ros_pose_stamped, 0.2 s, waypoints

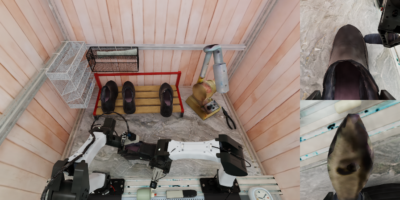R 75 16 63, -4 0 -100, 36 93 -2, 33. L 173 143 119, -3 -84 -54, -100 3 0, 68. Camera -120 78 871, 64 -2 -77, -1 -100 1
right_pose: {position: {x: 0.0752, y: 0.0159, z: 0.0632}, orientation: {x: -0.182, y: -0.983, z: 0.005, w: 0.022}}
right_gripper: {position: 0.0329}
left_pose: {position: {x: 0.1726, y: 0.1428, z: 0.1191}, orientation: {x: 0.612, y: -0.630, z: 0.332, w: 0.344}}
left_gripper: {position: 0.0680}

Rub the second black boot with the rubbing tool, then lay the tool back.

right_pose: {position: {x: 0.0921, y: 0.0849, z: 0.0767}, orientation: {x: -0.142, y: -0.984, z: -0.098, w: -0.043}}
right_gripper: {position: 0.0000}
left_pose: {position: {x: 0.1749, y: 0.1440, z: 0.1158}, orientation: {x: 0.612, y: -0.634, z: 0.334, w: 0.334}}
left_gripper: {position: 0.0277}
